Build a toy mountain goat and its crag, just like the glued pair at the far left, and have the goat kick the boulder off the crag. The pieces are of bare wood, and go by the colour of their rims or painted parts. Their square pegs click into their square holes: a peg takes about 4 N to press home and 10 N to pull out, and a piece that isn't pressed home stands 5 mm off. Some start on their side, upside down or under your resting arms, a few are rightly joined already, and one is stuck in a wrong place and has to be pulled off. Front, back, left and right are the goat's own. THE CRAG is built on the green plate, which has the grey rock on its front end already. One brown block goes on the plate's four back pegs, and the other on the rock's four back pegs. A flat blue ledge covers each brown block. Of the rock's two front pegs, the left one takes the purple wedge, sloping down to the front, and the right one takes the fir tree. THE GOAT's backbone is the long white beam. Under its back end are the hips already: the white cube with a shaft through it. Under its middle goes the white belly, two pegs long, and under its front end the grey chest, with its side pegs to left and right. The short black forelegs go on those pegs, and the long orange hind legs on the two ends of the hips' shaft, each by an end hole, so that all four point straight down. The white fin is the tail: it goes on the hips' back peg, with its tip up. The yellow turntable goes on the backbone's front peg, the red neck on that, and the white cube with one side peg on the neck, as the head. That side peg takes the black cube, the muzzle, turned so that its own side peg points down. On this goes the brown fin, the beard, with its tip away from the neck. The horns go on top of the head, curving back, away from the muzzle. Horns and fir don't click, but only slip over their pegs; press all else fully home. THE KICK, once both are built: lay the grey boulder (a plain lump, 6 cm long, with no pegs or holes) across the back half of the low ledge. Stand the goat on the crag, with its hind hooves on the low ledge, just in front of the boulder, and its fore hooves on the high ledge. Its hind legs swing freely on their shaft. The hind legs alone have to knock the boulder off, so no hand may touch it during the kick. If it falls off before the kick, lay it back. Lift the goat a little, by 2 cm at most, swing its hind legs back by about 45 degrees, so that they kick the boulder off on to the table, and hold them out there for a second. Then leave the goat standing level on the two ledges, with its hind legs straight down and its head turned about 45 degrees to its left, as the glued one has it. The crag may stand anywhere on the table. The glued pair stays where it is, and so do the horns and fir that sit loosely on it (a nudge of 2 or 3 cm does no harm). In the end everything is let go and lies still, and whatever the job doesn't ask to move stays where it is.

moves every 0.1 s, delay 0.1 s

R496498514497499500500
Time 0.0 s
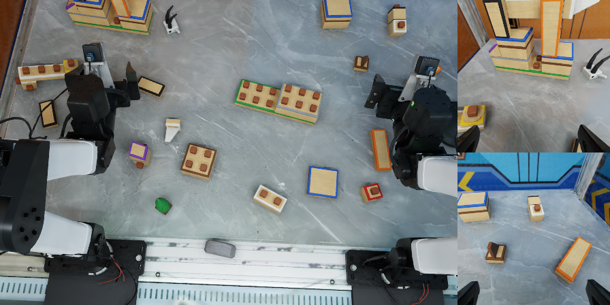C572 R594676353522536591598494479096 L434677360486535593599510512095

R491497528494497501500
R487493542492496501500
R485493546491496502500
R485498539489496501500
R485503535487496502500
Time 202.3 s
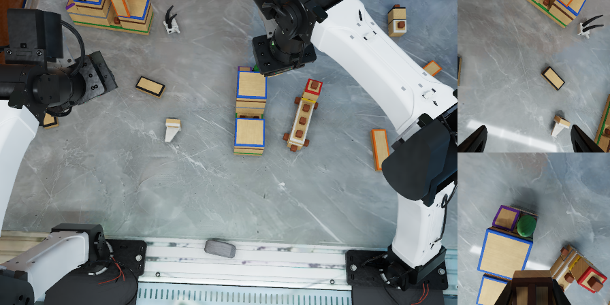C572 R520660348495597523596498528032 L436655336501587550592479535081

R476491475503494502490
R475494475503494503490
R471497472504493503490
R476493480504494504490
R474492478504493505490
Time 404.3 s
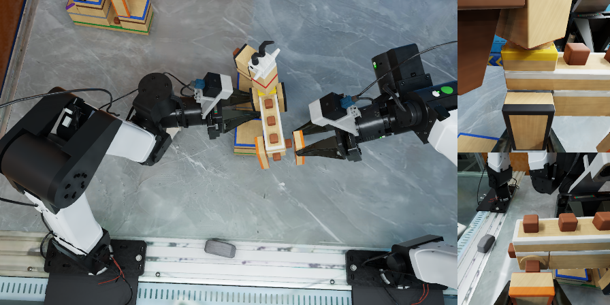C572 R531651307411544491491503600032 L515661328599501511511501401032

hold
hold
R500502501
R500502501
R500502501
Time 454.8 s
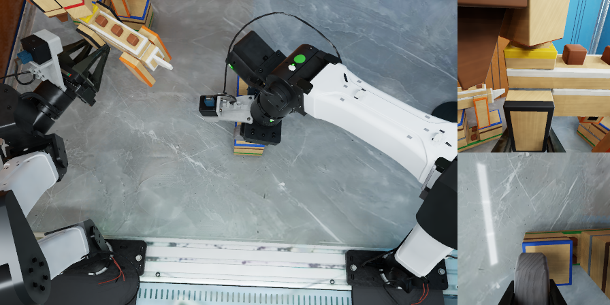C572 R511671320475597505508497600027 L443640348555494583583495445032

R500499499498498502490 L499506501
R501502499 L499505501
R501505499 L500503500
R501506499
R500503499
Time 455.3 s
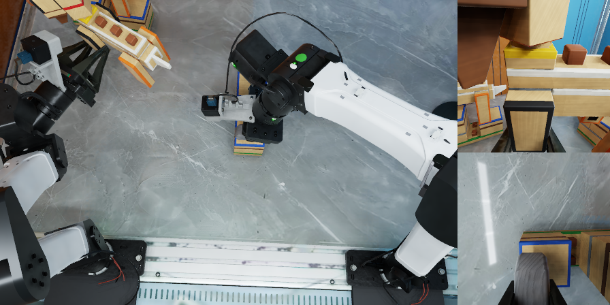C572 R512673320475597504507498600027 L443642349554495584584493446032

hold
R499498498
R499497498
R500497497
R500497498
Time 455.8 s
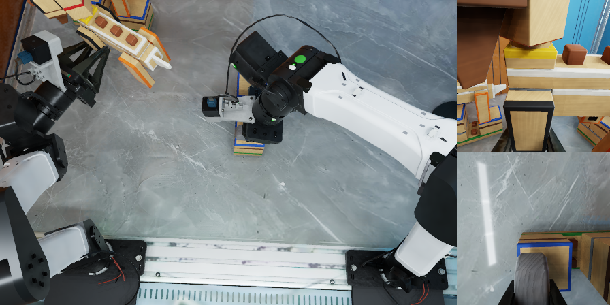C572 R511674320474597504507498600027 L443642349554495584584493445032

R501498498
R501498498
R501498498
R501498499
R501498499
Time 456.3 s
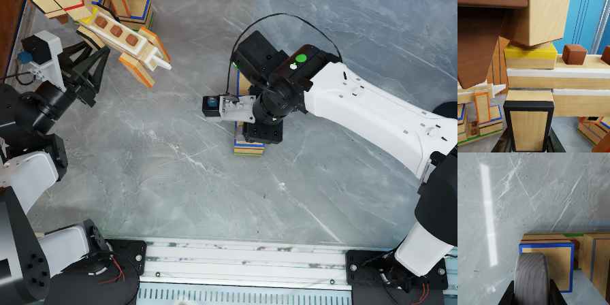C572 R511674320473596502506499600027 L443642349554495584584493445032

R500498500
R500498500
R499498501
R499498501
R499498501
R499503500501499500490
R499509499
R499512499
R499514499
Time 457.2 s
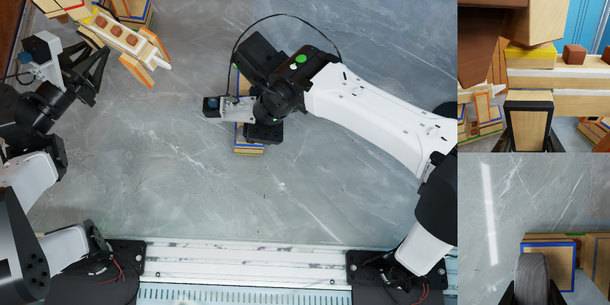C572 R512675319474597502506500600027 L443642349554495584584493445032

R498510500
R497507501
R498505500
R498504500
R499505499501499500518
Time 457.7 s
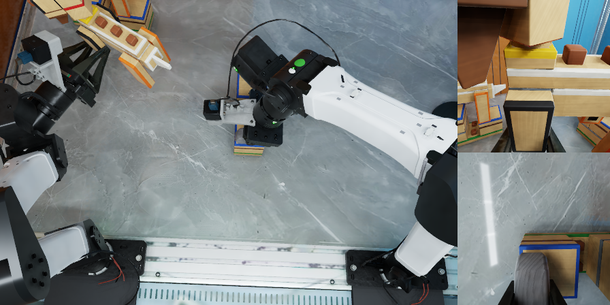C572 R512676320474596502506499600027 L443642349554495584584493445032

R499504499501499500518
R499504499500499500516
hold
hold
hold
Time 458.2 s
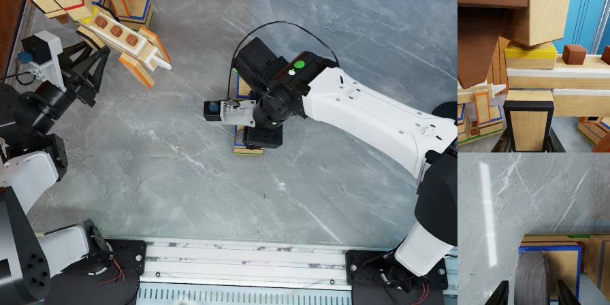C572 R512677320473596503506499600043 L443642349554495584584493445032

R503493500
R506485501 L500500501
R509474500
R510462501
R514454505499502506500
R518450506498502512500
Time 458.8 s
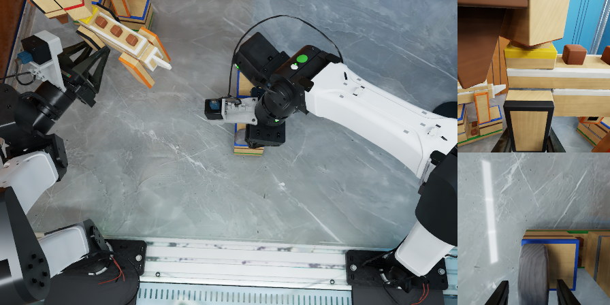C572 R513671320473596502505499600043 L443642349554495584584493445032

R519456506496502518500 L510501506499505502490
R516463505495501523500 L520502511498510503490
R512470503496499525505 L532504517497516505490
R510476502497498526505 L540504521497520507490
R503480501499497521500 L531503516498516507490
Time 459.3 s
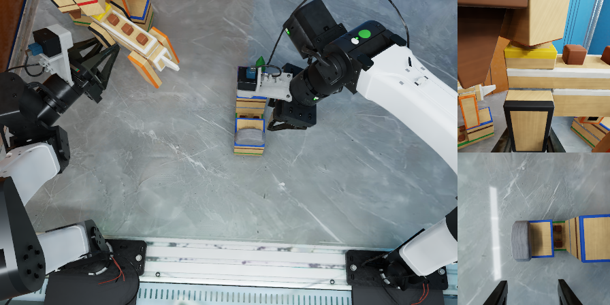C572 R522660324452588500510505599047 L450643352564499576576494436032

R502476503501497522500 L533505513498516507490
R503473504503497524500 L536507511498518507490
R505475503503498521500 L532507511498516506490
R507472503505498522500 L537507509498518505490
R506470502506497523500 L539507506498519505490
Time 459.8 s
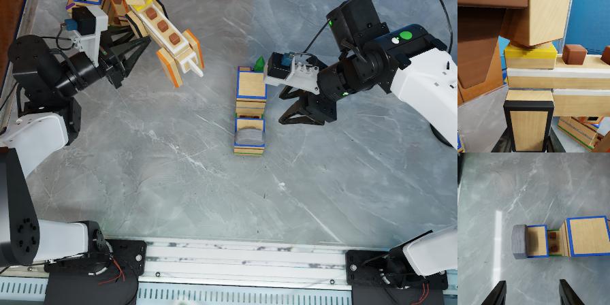C572 R526655326434575502508505599048 L463644357578505562562498422032

R506474502505497520500 L535506506498517505490
R508472502507497520500 L538506503498519505490
R508471501508497521500 L540507501498520504490
R508474499507498519500 L536508500498518503490
R502477499507498517500 L540509496498520503490
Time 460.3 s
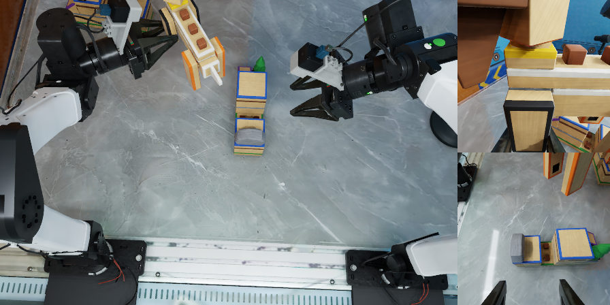C572 R531649327419559506508500600048 L478646359589510544544499410032

R496480499507497515500 L542509494499521503490
R495485499506497513500 L539506495499519502490
R494487500504498510500 L541506491499521502490
R493489500503499507500 L541508488498521502490
R492490499502500505500 L538507489499520501490
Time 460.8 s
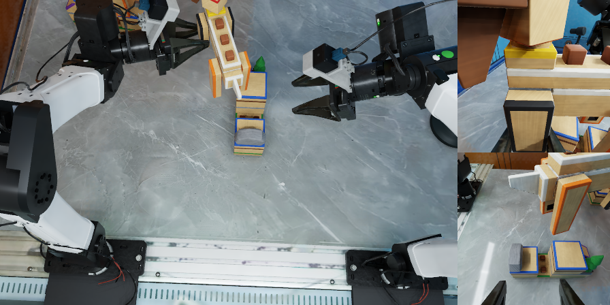C572 R530647328413549508506495600048 L492648358596513525525501403032

R494491498501500504500 L536508486498519500490
R496491498500500503500 L530509486498518500490
R497491498500499503500 L526507487498516500490
R497492497 L522505488498514500490
R497492497 L516503488498512499490
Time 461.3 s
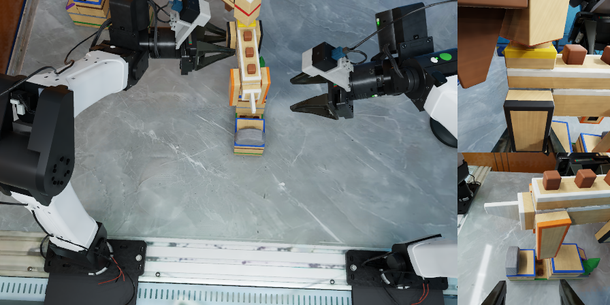C572 R529647328413549509507494600048 L504651355599515509509502400032

R497492497 L512506490497510499490
R498492497 L509509491497508499490
R499493498 L508510492497508499490
R499494499 L508509492498508499490
R500496500 L508509492498508498490
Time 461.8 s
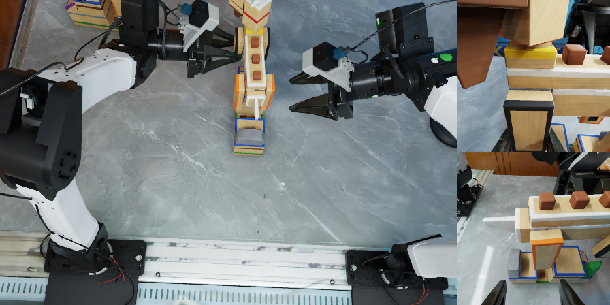C572 R529646327412547508506495600048 L506654354599515505504501400032

R500498501 L508508492498508498490
L507506492499507498490
L506502492499507498490
L505500492499506498490
L504500492499506498490
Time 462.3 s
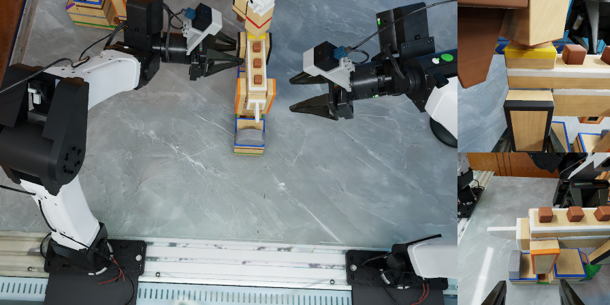C572 R529646327412546507506495600048 L507656354599516503503500400032

L504500492499506498490
L504501492499506498490
L504501493499505498490
L503501496499504499490
L501499498
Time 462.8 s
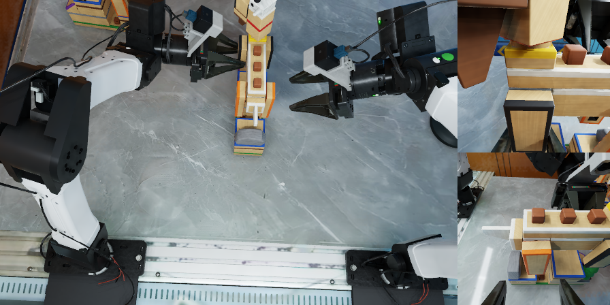C572 R529645328412546508506495600048 L508656352599514499499499400031

hold
hold
hold
hold
hold
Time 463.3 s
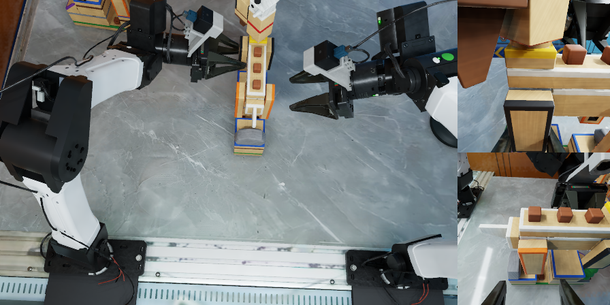C572 R529645328412546508506495600048 L508656351599513497497499400032

hold
hold
hold
R497502500
R495503500
R493504500
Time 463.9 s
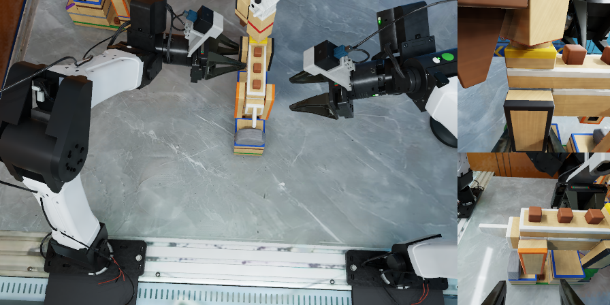C572 R528645327412546507506495600048 L508656351599514497497499400032

R492505501
R493508502501501500500
R494510502
R494513502
R494513501499503498500
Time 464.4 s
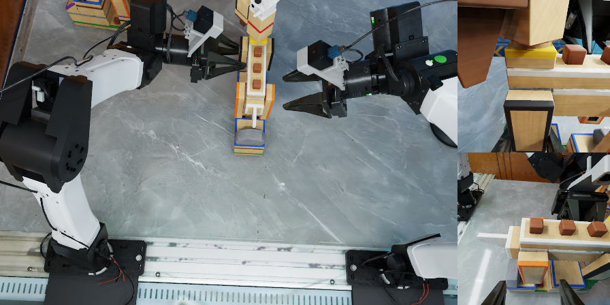C572 R525645328411544507505492600048 L508656351599514497497499400032

R493514502499503498500
R492515502499503498500
R492515502499502498500
R492515502
R495514503499502498500
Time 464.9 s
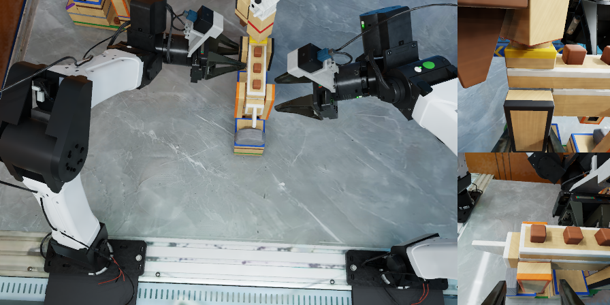C572 R521645328411544508505492600048 L508656351599514497497499400032

R495517503498502498500
R495518503497503498500
R493520503497502498500
R492520503497502497500
R495518503498502497500
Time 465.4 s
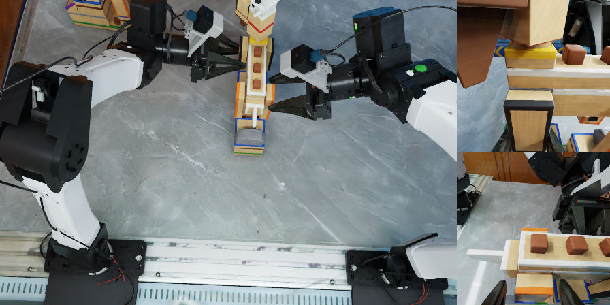C572 R519646328410543508505491600048 L508656351599514497497499400032

R498517503498503497500
R500515503498503498500
R501515502498502498500
R501514501498502498500
R501514501498502498500
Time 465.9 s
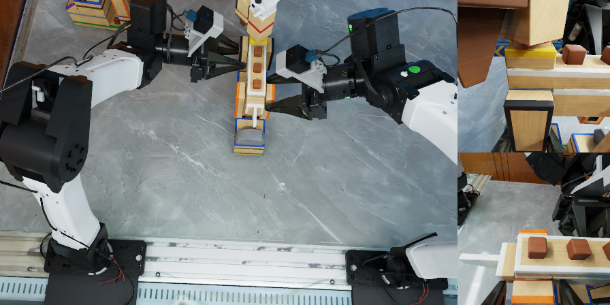C572 R518647328410544509506491599048 L508656351599514497497499400032

R501512501498501498500
R500508501
R500504501
hold
hold
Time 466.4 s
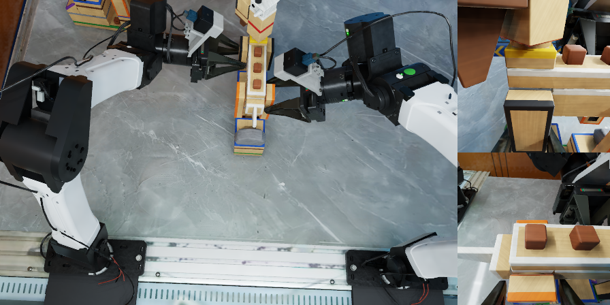C572 R518650329411545509507493600048 L508656351599514497497499400032

hold
R500500499500500500460
R500500499500500500460
R500500499500500500468
R500500499500500500468
R500500499500500500468
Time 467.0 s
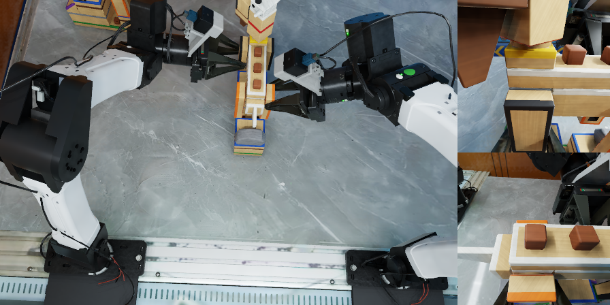C572 R518651329411545509507493600032 L508656352599514497498499400032

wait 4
R500500499503500499490 L500500499
R500500499505500498490 L501501498500499498490
R500503499505500498490 L501505498
R500507498504500498490 L500510498
R500514498 L500518498497500500490
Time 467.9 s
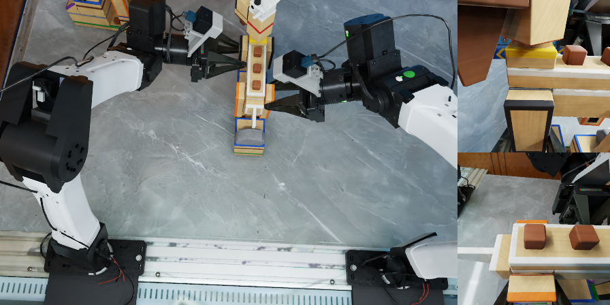C572 R518651329412546511507489599032 L508655352599512498498503400032

R501519499 L500524498496500500490
R502523500499500498490 L500529498495500500490
R502524499497500498490 L500530497495500500490
R501519500497500499490 L499525498495500500490
R501517500495499499490 L499522497495500501490
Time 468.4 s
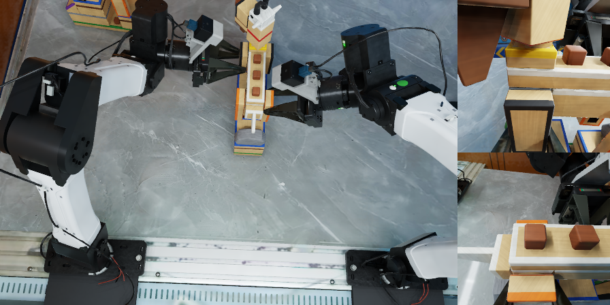C572 R518657329412546512507488599032 L508661352599512498498503400032

R501515500494499500490 L499520497495500501490
R501516499492499500490 L499521497495500501490
R501514499493499500490 L499519497495499501490
R501513497492499500490 L499519496495499500490
R501513497492500500490 L499518496496500500490
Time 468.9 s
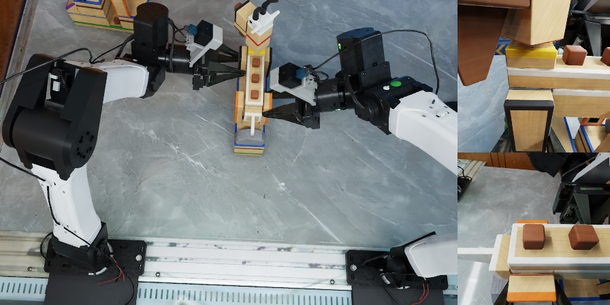C572 R518660329412546510507491599032 L508664352599512498498503400032

R501514497492500500490 L500519497495500501490
R502514498492500500490 L500520497494500501490
R502511498493500500490 L500517496495500501490
R501509497494499500490 L499514496495500501490
R501508497495499500490 L499513496495500501490
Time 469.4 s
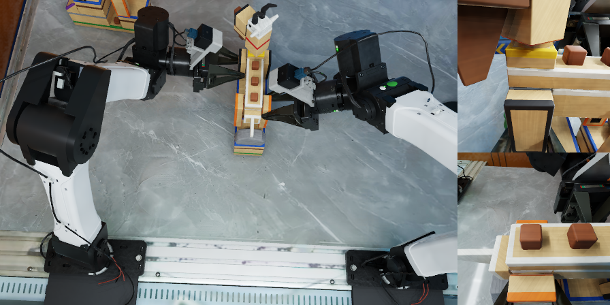C572 R518662329412547509507494600032 L508666352599511498498503400032

R502507497495499500490 L499513496495500501490
R502507498495500500490 L499513496495500501490
R502507497495500500490 L499513496495500501490
R501506497496499500490 L500512496495500501490
R501504497497499500490 L500508497496500501490
R501502498 L500505498
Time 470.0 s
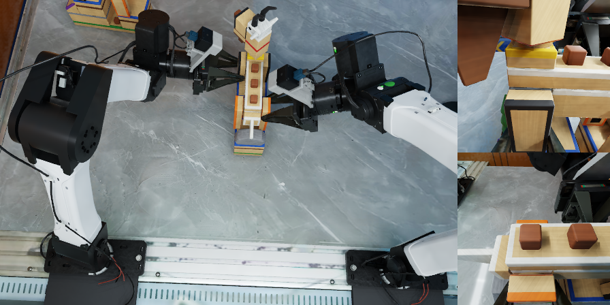C572 R518664328412547507506497600032 L508669351599512498498500400032

L500503499
L500503499
L500502499
hold
hold
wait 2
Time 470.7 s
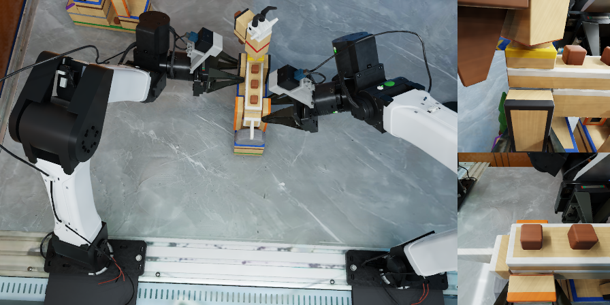C572 R518664328412547506506498600032 L508669351599512498498499400032

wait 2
R500497501 L500498500500499499490
R501494501500499499490 L501495500
R501493501 L501494500
R500491502 L501492501
R500492502495500500490 L500492502
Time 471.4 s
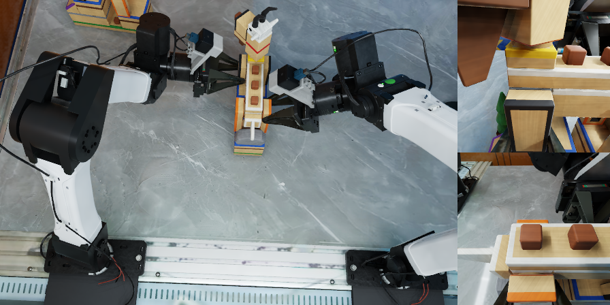C572 R519664327412548504505500600032 L508669350599512497497498400032

R499492502491500501490 L499492502
R499492502485500501490 L499492502
R499493501480501501490 L500492502
R499493501476501501490 L500492502
R499493500475501501490 L500492502
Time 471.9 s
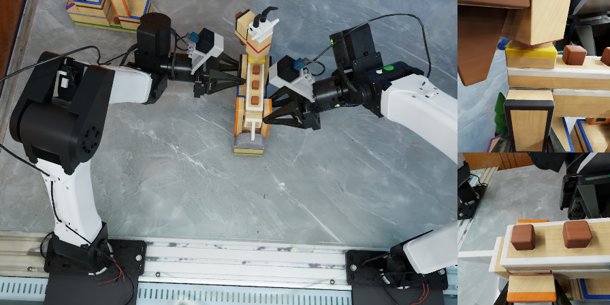C572 R519664327412547494504521598032 L508669350599512497498497400032

R499493500474501501490 L499492502
R499493500474501501490 L500493502
R499493500474501501490 L500493501
R499492499474501500490 L500493501
R499492499475501500490 L500493501
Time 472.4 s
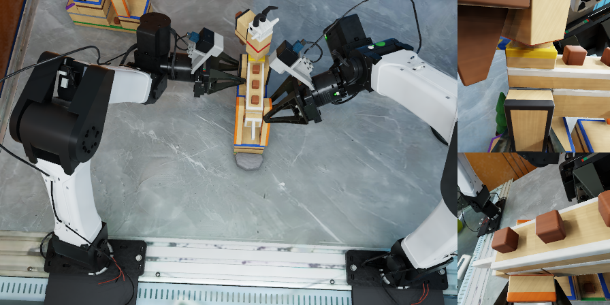C572 R518663327411540479504554584032 L508669351599512498499497400032

R500493498475501500490 L500494500
R500494498483501500490 L500495500
R500495499490500499490 L501496500
R500496499497500499490 L501497500
R500497500 L500497501
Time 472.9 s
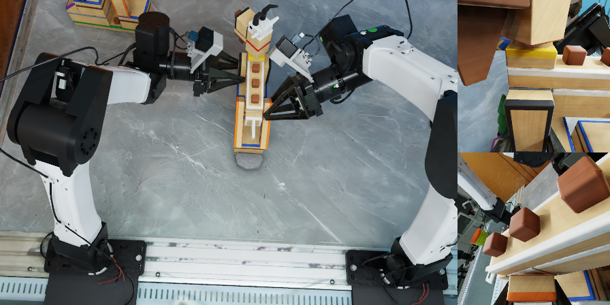C572 R518662326410534471504571570032 L508668351599512499499498400032

R499498501
R499498501
R499498501
R500498501
R500499502
hold
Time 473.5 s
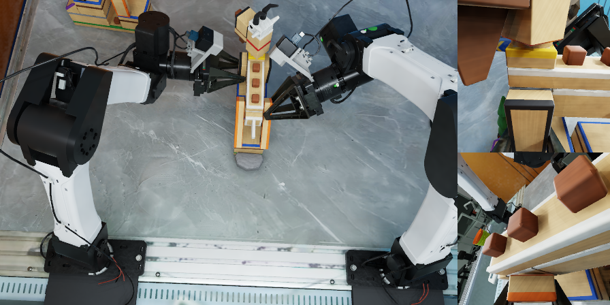C572 R519662326410533471504572570032 L508667351599512498499498400032

hold
hold
hold
hold
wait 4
R499501500509500499490 L499501500499500500490
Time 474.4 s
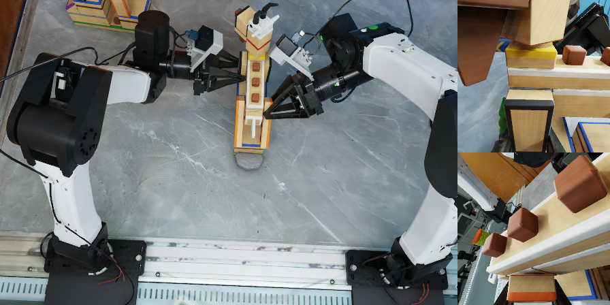C572 R519661327410534471504571570032 L508667351599512499499499400032

R497501500517500499490 L498501501498499499490
R498501500523500499490 L498502500
R499501501528500498490 L499502499
R499502501528500499490 L499503498
R498503501528501499490 L499505498
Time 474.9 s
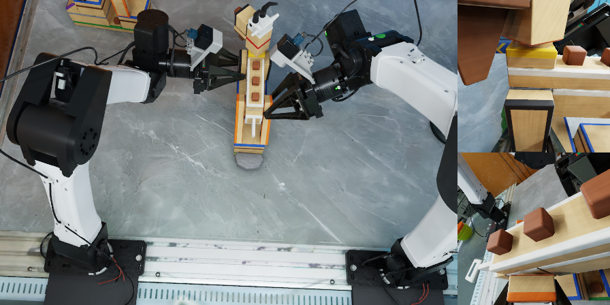C572 R519661328411542481505550586032 L508666352599511499499500400032

R498503501528501499490 L499505498
R498503501528501499490 L499505498
R499503502528500499490 L499506498
R499504502527500499490 L499506499
R500503502525500499490 L499505500
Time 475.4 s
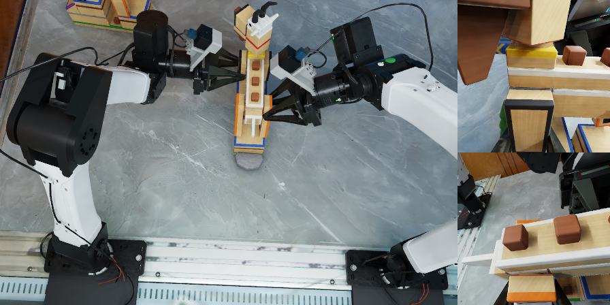C572 R518661328412547497506518598032 L508666351599510499499499400032

R500503502523500499490 L499504500
R500503502516500499490 L499504500
R500503501510501499490 L500504500
R500506500505501499490 L500506500
R501508499503501499490 L501508499
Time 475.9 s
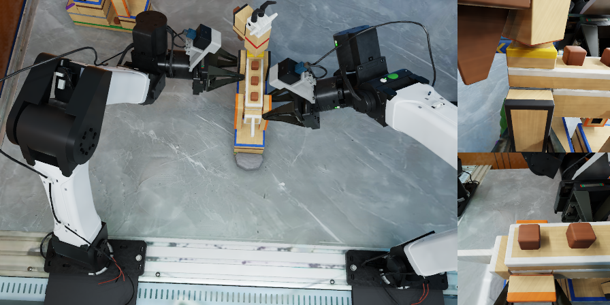C572 R518661328412547505506501600032 L508667351599510499500498400032

R501509499 L501510499
R501509499 L501510499
R501508498 L501508499
R500507498 L500506499
R500506498 L500505499
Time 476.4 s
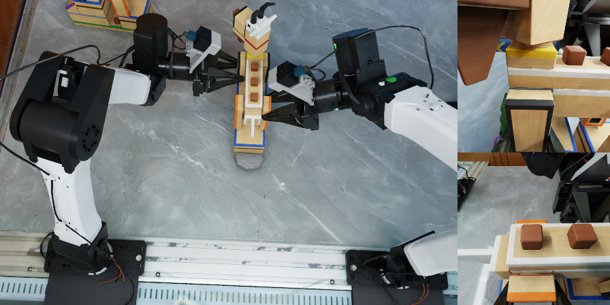C572 R518663329413548506507499600032 L508668351599510499500497400032

R500505498 L500505499
R501505498 L501504498
R501505498 L501505498
R500505498 L501504499
R501503498 L500502500
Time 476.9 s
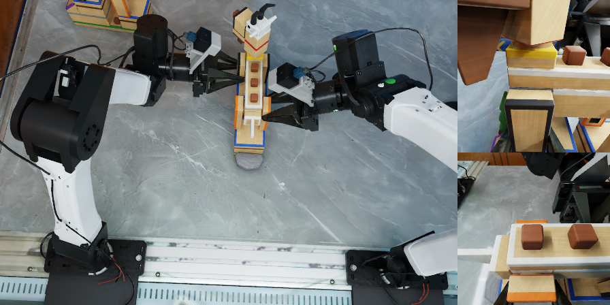C572 R518663329412548507507498600032 L508669351599510499500497400032

R501502498
R501502498
hold
hold
hold
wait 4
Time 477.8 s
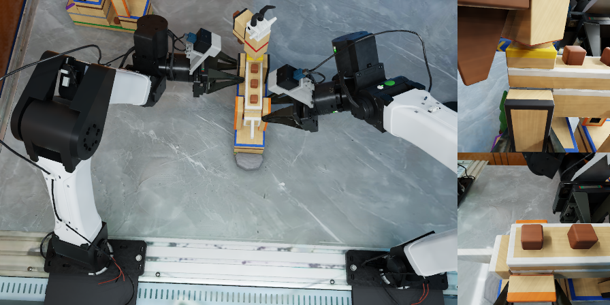C572 R518664328412548507507498600032 L508669351599510499500499400032

R500501499499500500514 L500501500499500500514
R501501499499500500513 L500501500499500500513
R500501499499500500512 L500501500499500500512
R499496502
R497493504502499502500
R497493504502499502500
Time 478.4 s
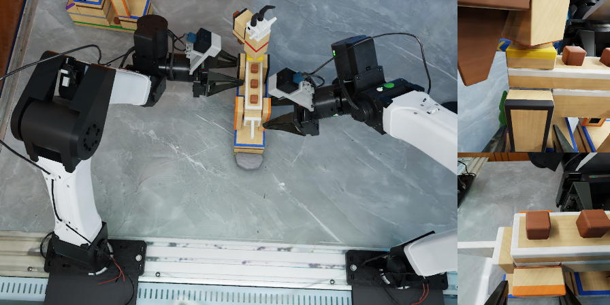C572 R519666327413550506507500600044 L508669351599510499499498400043

R501490505503500502500 L496500501
R505488506503500502500 L493499501
R510486504503500502500 L487499500
R515483503503499502500 L480498500
R522478502503499502500 L473497500
R523474500504498503500 L472495498
R519476497503497503500 L477492496
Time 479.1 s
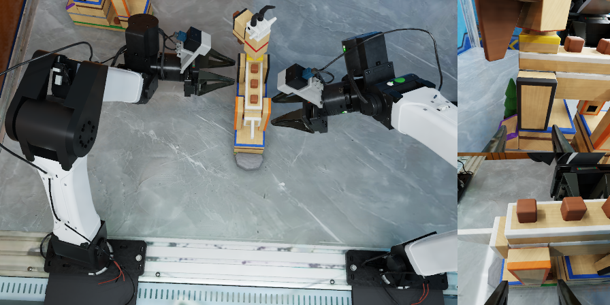C572 R525663329414550508509500600044 L501671353599511500501495400043

R515479494502497503500 L481490494503502500500
R513483494502496503500 L484489494503502500500
R512483495502497503500 L486489495503502500500
R510483496502497503500 L487488497503501499500
R509482496503497503500 L489488497503501499500
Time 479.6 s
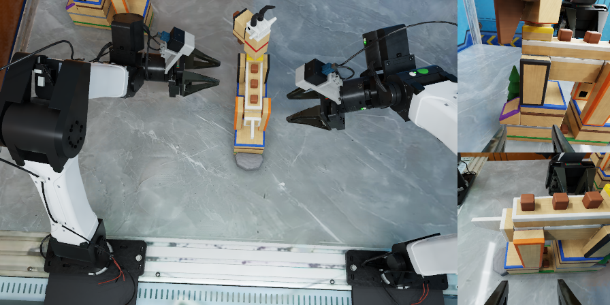C572 R531660328414551507508500600044 L494671352599512500500495400043

R508483496503498503500 L489488497503501499500
R509483497503498503500 L489487498503501499500
R508483497502498504500 L489486498504501499500
R505484498502498504500 L492486498503501499500
R503486498502498504500 L495487497503501499500
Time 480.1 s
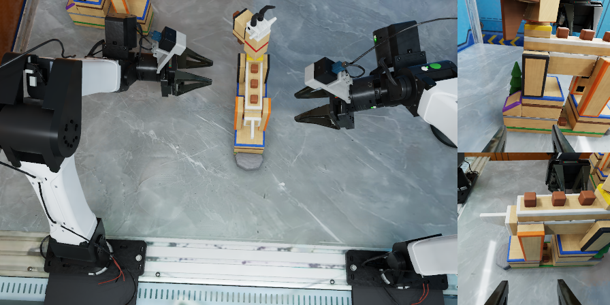C572 R534658328414551507508500600044 L491671352599512500501495400043

R501488498502498503500 L498487497503501499500
R500488499503499503500 L498487498503501499500
R500488500503499503500 L498487498504501499500
R500488500503499503500 L498486498504501499500
R500489500503499503500 L499488499503501499500
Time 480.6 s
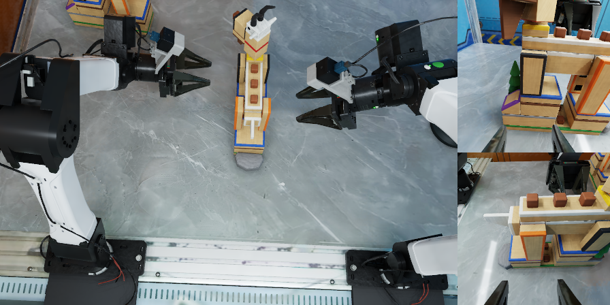C572 R534657327414550506507499600044 L490670352599512499500496400043

R500492500502499502500 L499492500
R500496499 L499498500
hold
hold
hold
